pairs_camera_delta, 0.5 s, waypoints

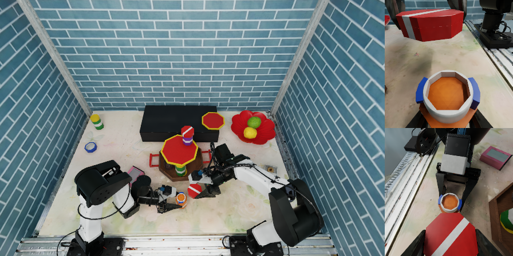R 14 253 786, -78 54 32, -24 -73 64, 57. L -55 318 839, 96 19 22, 0 76 -65, 46. Camera 890, 1 -64 -77

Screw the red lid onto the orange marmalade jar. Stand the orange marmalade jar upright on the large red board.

R: position x=-43 y=+7 z=+6 rotation rx=+1.5 ry=+2.9 rz=+1.0 grip=-12 | L: position x=+0 y=+0 z=+0 rotation rx=+0.0 ry=-0.1 rz=-0.1 grip=-12
